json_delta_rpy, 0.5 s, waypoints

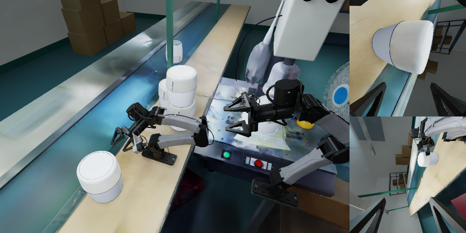R -95 -17 478, -32 92 -23, 10 -21 -97, 91. L -144 443 192, -75 46 -48, -41 24 88, 92. Camera -615 -27 910, 70 28 -65, 36 -93 0

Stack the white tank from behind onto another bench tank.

{"right": {"position": {"x": 3.4, "y": 3.3, "z": -0.7}, "rotation": {"roll": -0.1, "pitch": -1.1, "yaw": -1.5}, "grip": 1.00}, "left": {"position": {"x": -18.5, "y": -17.5, "z": 3.7}, "rotation": {"roll": 2.7, "pitch": 4.6, "yaw": 7.8}}}
